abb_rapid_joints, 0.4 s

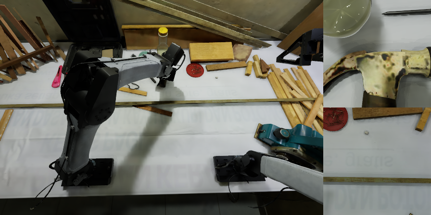R joints -13 76 96 -81 -6 -13, 281 -356 322, 48 -1 -88, 1 -100 1, 95. L joints -41 139 106 -28 -18 -20, 468 -21 26, 55 -6 -83, -26 -96 -10, 31. Camera 63 10 539, 36 -1 -93, -2 -100 0
T_ROB_R: MoveAbsJ [-13.1,76.5,95.5,-81.3,-5.8,-12.5], vmax, fine, tool0;
T_ROB_R: g_MoveTo 94.6;
T_ROB_L: MoveAbsJ [-40.6,138.6,105.7,-28.2,-18.1,-19.5], vmax, fine, tool0;
T_ROB_L: g_MoveTo 30.9;

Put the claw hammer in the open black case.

T_ROB_L: MoveAbsJ [-40.8,139.2,109.1,-30.8,-17.6,-19.4], vmax, fine, tool0;
T_ROB_L: g_MoveTo 17.9;
